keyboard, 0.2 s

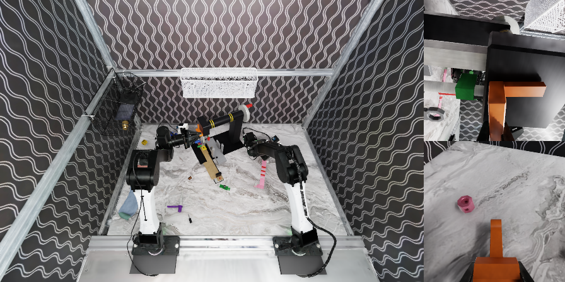R 354 868 624, 76 52 39, 43 5 -90, 35. L -70 699 605, 95 -1 31, -5 -99 12, 10. Camera 900, 0 78 63, 100 0 0

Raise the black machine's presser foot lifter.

R> x35 L> f1 x10
